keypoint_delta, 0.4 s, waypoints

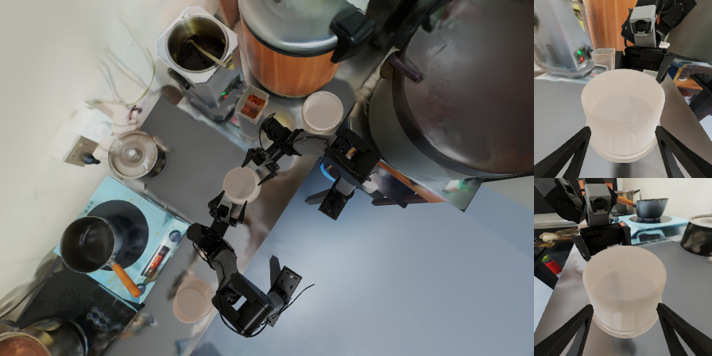R -52 972 140, -71 32 -63, -66 4 75, 87. L -119 975 49, 41 24 88, 91 -2 -41, 88. Camera 1055, 0 99 13, 100 0 0

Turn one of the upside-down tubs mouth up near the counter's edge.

R496498497498502503502498495 L503498506499499498509499498
